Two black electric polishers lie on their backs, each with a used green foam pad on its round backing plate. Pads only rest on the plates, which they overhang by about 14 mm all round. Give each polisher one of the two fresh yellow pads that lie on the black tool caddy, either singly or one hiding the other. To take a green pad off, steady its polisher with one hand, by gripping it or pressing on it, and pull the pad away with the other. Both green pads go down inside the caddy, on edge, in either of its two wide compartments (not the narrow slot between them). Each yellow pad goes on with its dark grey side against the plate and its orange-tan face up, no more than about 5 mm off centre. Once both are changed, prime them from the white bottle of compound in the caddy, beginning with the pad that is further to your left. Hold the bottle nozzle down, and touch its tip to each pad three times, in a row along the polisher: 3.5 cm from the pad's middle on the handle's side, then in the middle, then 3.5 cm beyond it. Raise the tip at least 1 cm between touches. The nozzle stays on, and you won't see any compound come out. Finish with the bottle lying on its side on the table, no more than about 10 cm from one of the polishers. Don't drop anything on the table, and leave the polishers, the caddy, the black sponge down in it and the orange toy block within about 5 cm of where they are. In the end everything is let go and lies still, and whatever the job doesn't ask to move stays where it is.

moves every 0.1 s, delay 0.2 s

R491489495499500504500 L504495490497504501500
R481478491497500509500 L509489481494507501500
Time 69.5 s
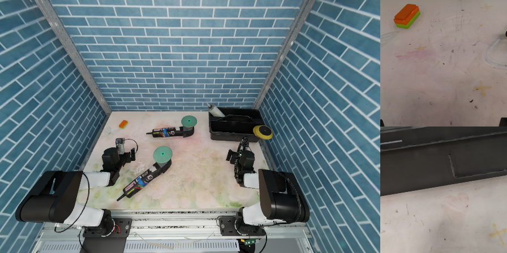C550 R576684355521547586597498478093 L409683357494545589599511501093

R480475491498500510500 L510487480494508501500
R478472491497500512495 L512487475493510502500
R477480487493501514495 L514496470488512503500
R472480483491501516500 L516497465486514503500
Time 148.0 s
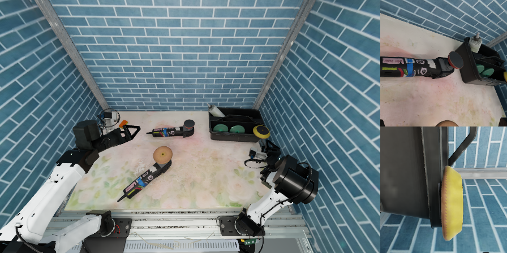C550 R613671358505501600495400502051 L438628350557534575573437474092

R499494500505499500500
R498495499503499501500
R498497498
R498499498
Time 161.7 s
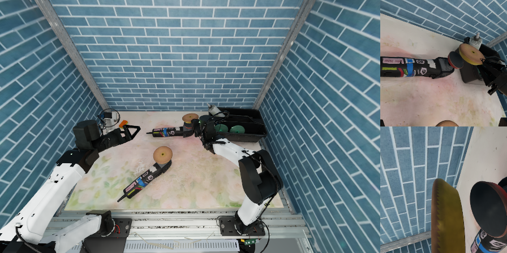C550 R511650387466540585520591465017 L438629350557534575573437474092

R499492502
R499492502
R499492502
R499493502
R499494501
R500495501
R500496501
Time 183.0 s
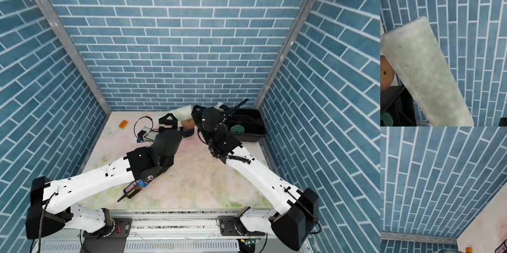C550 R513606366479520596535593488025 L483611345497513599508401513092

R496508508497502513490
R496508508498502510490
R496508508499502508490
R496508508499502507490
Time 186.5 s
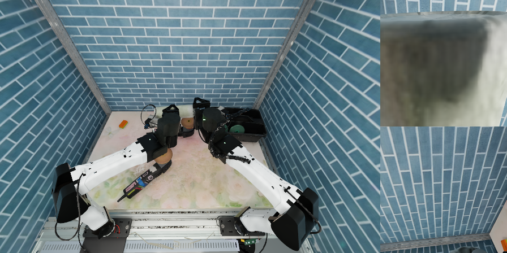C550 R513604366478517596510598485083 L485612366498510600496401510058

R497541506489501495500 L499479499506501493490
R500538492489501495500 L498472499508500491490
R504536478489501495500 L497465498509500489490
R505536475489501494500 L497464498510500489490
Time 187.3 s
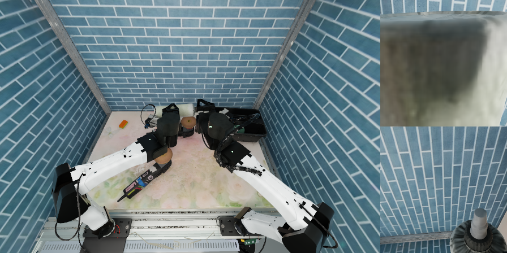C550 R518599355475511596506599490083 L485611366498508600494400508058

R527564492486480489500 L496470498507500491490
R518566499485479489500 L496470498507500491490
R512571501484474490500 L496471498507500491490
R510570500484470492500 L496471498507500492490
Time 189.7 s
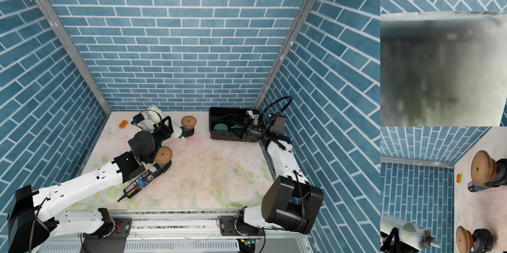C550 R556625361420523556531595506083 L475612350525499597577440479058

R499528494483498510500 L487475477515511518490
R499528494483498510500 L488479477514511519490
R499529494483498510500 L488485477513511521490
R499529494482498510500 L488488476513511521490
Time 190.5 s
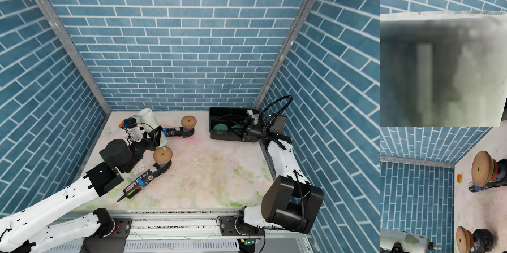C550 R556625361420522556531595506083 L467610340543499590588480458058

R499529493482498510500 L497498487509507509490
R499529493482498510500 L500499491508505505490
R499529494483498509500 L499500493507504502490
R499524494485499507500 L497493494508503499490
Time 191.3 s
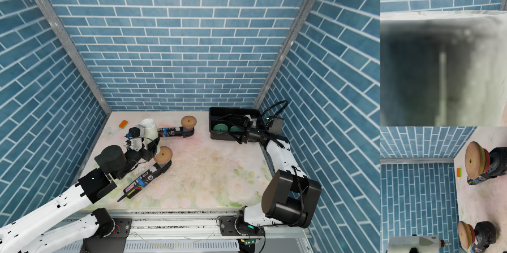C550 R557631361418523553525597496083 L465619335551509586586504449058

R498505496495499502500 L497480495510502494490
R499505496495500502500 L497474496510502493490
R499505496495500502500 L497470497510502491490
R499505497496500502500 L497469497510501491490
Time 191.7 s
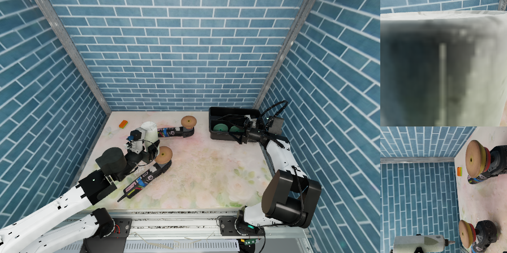C550 R556631360418523552524597496083 L465622334551511585585506448058

R499505497496500502500 L497469497510501491490
R499505497496500502500 L497469496510501491490
R499504497496500501500 L497469496510501491490
R499503497497500501500 L497469496510501491490
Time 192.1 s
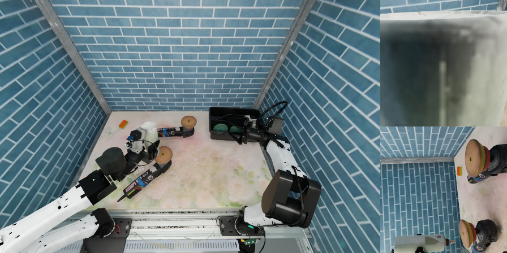C550 R556632360418523552524597495083 L464622334552511585585506448058

R499503497497500501500 L497469496510501491490
R499503497497500501500 L497469496510501491490
R499503497497500501500 L498471497510501492490
R499503497497500501500 L499477499508501493490
R499503497497500501500 L500485500506501495490
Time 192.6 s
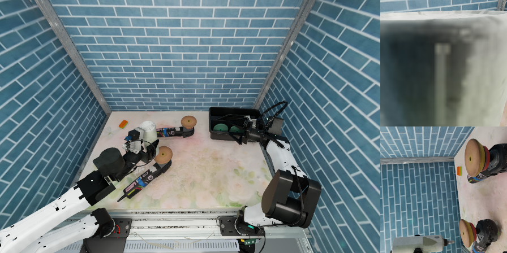C550 R556632360418523552524597494083 L464619333552507585585505447058

R499503497497500501500 L501491501504500497490
R499503497497500501500 L501492501503500497490
R499502498 L501493501503500497490
R500501499 L501493501503500498490
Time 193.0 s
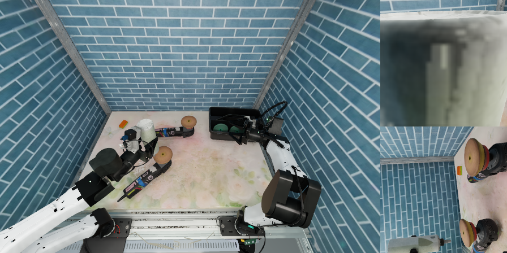C550 R556632360418523552523597493083 L464617333553502585585504447058

L501493500503500498490
L501493500503500498490
L501493501503500498490
L500493501503500498490
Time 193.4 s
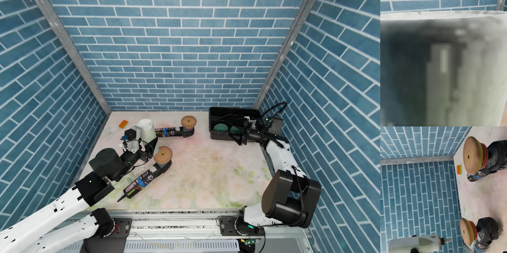C550 R556633360418524551523597492083 L464617333553502585585504447057

L501493501503500497490
L501493500503500498490
L501493500503500498490
L501504501504500497490
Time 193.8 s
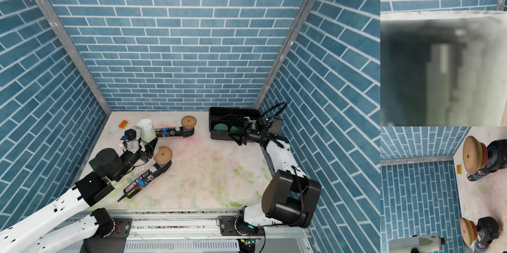C550 R556633359418524551522597491083 L464616333553502585585504447057

L501513501505500496490
L502513501505500496490
L501508500506500495490
L501498500508500494490
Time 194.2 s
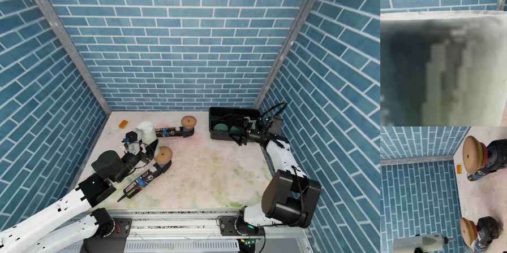C550 R556633359418524551522597491083 L464621333553502585585504447057

L501494500508500494490
L502496502506500495490
L503497503505500497490
L504499504503500498490
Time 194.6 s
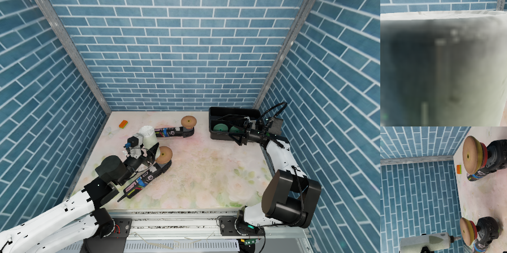C550 R556633359418524551523597491083 L463626333553499585585504447057

L504502504
L503503504
L503505504501500499490
L503504504
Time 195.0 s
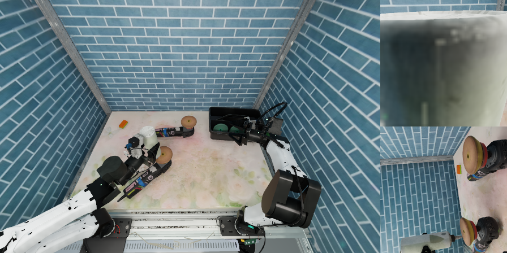C550 R556633359418524551523597491083 L464627334553498585585504447057

L503501504
L502499503
L501498502
L501498502
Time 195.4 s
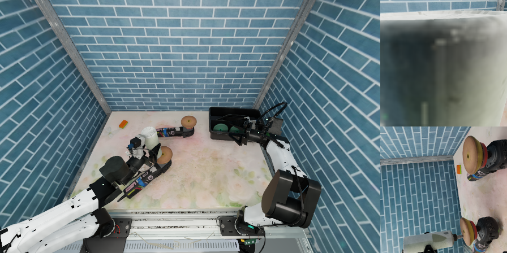C550 R556633359418524551523597491083 L465629334553499585585504447057

L501498502
L501498502
L501498502
L501498502
L501499501
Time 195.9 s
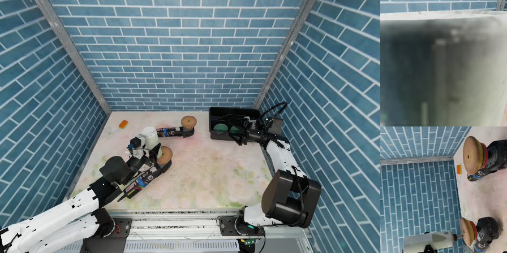C550 R556633359418524551523597492083 L465629334553499585585504447057

hold
hold
hold
hold
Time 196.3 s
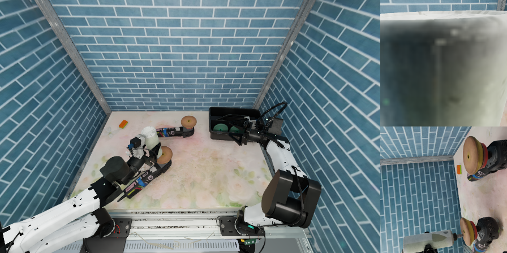C550 R556633360418524551523597492083 L465628335552497585585504448057

hold
hold
hold
L501502500
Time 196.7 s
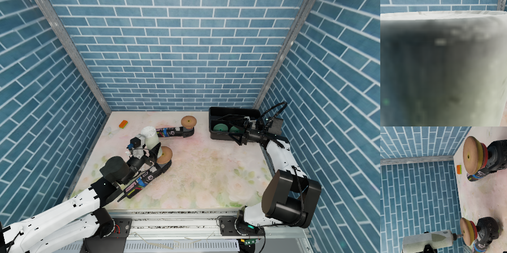C550 R556632360418524551523597492083 L465628335552497585585504448057

L501503500
L501503500
hold
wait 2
L500487499498500502490
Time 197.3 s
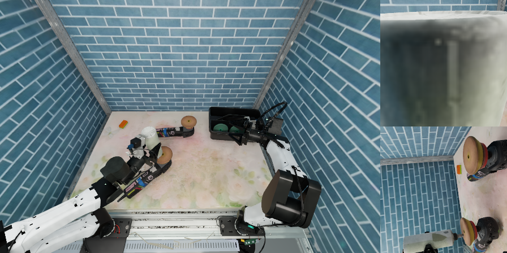C550 R556632360418524551523597492083 L465629335552497585585504448057

L500473499496500504490
L503452502498501502490
L505434504502500499490
L508449506502500498490
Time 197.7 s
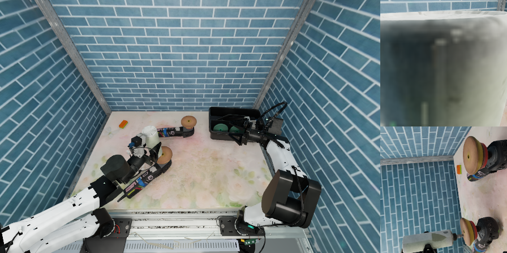C550 R556632360418524551523597492083 L465626335552500585585504448057

L511475510
L510516510497500503490
L508535507497500503490
L503531502
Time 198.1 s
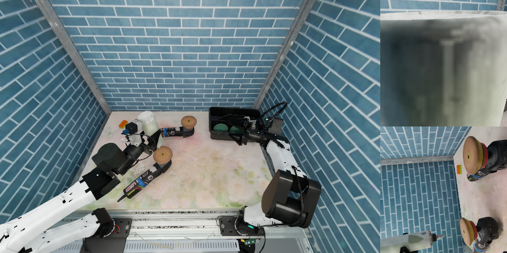C550 R556632360418524551523597492083 L468610338553493585585503448057

L501521500502500498490
L501508499505500496490
L500500498506500495490
L501499499504500496490
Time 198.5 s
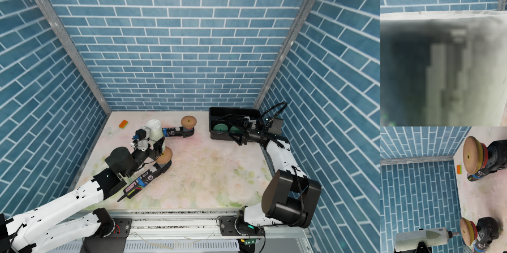C550 R556632360418524551523597492083 L469625339553500585585504447057

L501498500503499497490
L502499501
L502502501501499499490
L501502501
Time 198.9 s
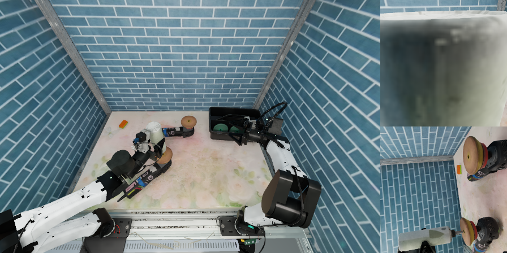C550 R556632360418524551523597492083 L469626339553497585585504447057

L500502501
L500503502500499500490
L500504502
L500503502
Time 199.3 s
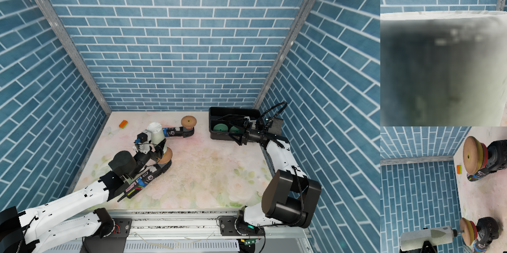C550 R556633360418524551523597492083 L470628340553497585585504447057

L500502501
L500502501
hold
L499502500
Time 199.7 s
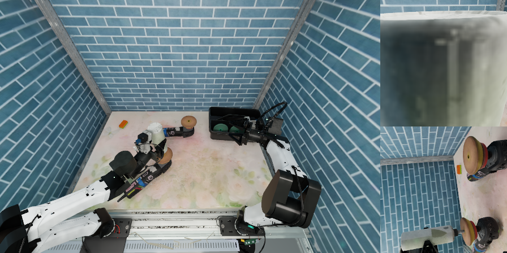C550 R556633360418524551523597492083 L470628340553496585585504447057

L499502500
L499502500
L499502500
L499502500
L499502500
L499502500
L499502500
L499502500
L499503500
L499505500
L500504500
L500504500
L500504501
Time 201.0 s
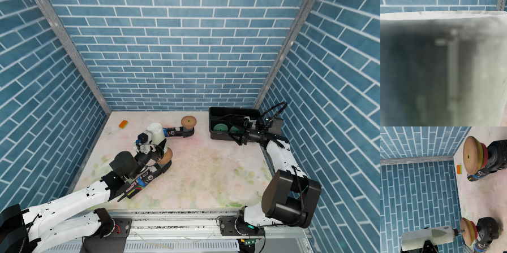C550 R556633360418524551523597492083 L470629340553496585585504447057

L500504501
L500504501
L500504501
L500504501
L500504501
L500504501
L500503500
L500503500
L500503500
L500503500
L500503500
L500489500497500503490
L500475500495500504490
L503453503497500503490
L506433505502500499490
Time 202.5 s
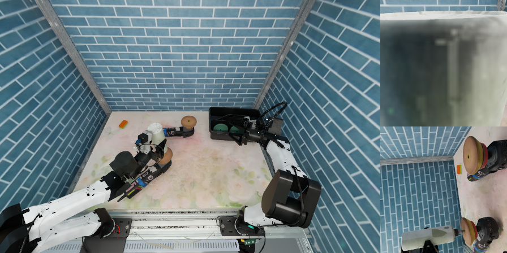C550 R556633360418524551523597492083 L470629340553498585585504447057

L509440508504500497490
L511459510503500497490
L511499509501500499490
L508522506
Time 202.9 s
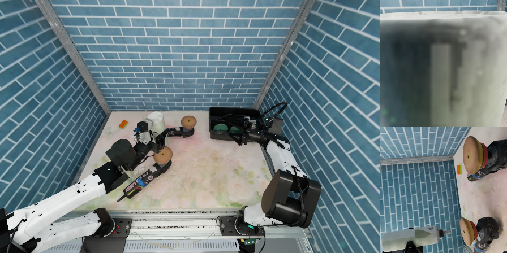C550 R556633360418524551523597492083 L473614343553497585585504447057

L504521502502500498490
L501511500505500496490
L500497499508500493490
L500487498509500492490
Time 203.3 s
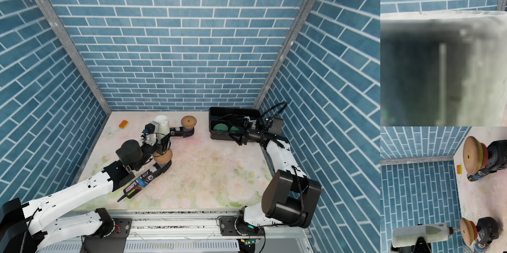C550 R556633360418524551523597492083 L476625345553505585585505447057

L500485499508500493490
L501488500506500494490
L502492501505500496490
L502494502504500497490
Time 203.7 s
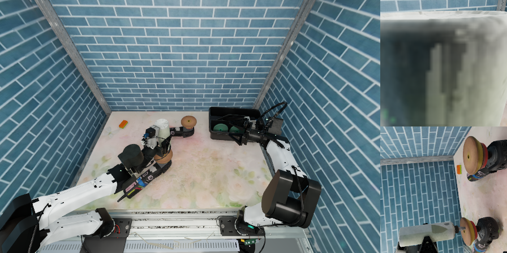C550 R556633360418524551523597492083 L476629345553500585585504447057

L501494501503500497490
L501497501502500498490
L501500501501500499490
L502502502
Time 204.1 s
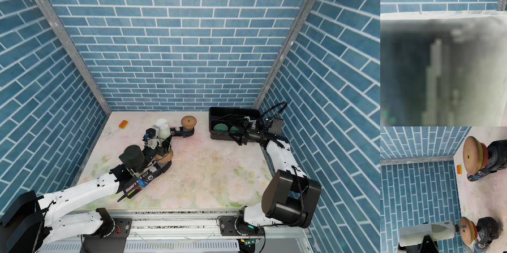C550 R556633360418524551523597492083 L476629346553498585585504447057

L501502501
hold
hold
hold
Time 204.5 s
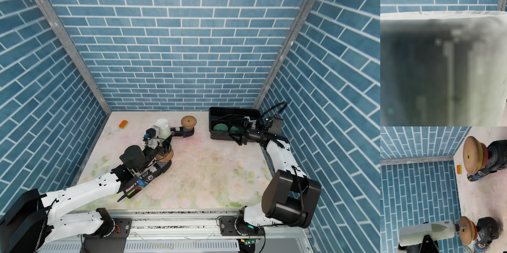C550 R556633360418524551523597492083 L476629346553496585585504447057

hold
L500488500496500504490
L500474500493500506490
L500461501495500504490
L499449499500500500490
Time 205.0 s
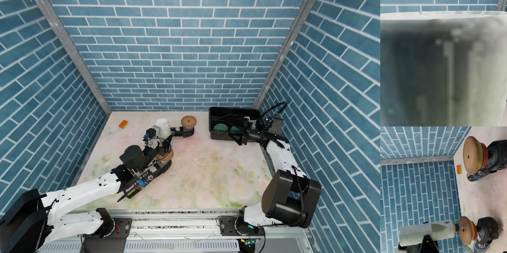C550 R556633360418524551523597492083 L477629346553499585585504447057

L502449510504500496490
L506452522505499495490
L509457527505499495490
L511469534504499497490
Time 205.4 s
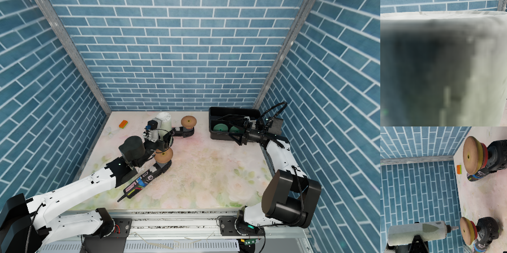C550 R556633360418524551523597492083 L478620348553503585585505447057

L512476536503501497490
L514477537503501497490
L515474538504502496490
L515470537505502496490
